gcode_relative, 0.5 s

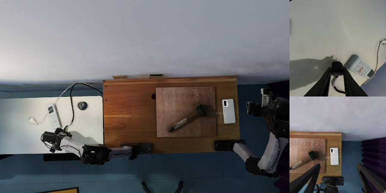R 272 -354 309, 45 -1 -89, 0 -100 2, 92. L 120 786 28, 9 32 -94, 54 78 32, 30. Camera 271 238 1450, 5 0 -100, -4 -100 0

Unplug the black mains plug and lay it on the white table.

T2 G91 G1 X0.2 Y-0.6 Z-0.1 A-0.2 B-0.1 C0.2 S63.7
